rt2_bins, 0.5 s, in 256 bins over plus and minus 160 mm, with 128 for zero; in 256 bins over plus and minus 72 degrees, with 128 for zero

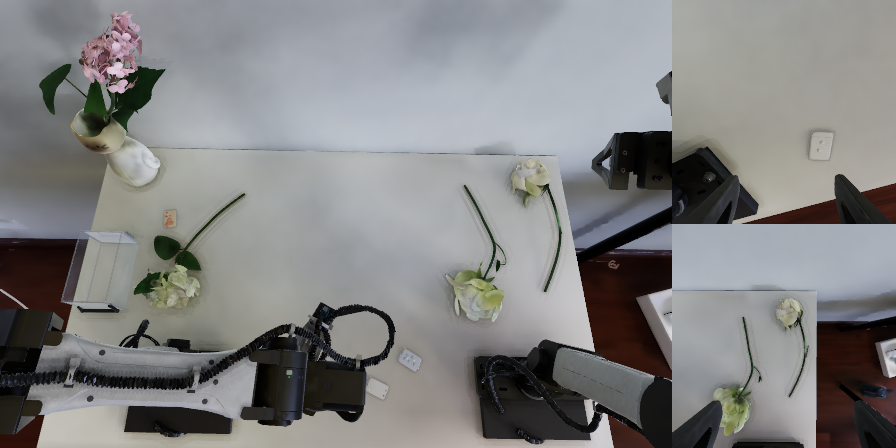R 272 -356 311, 46 0 -89, 0 -100 1, 94. L 1 111 82, 7 3 -100, -46 -88 -6, 69. Camera -1 48 786, 35 0 -94, 2 -100 1

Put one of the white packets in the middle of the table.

0 128 128 128 128 128 128 0 115 116 106 128 131 125 71
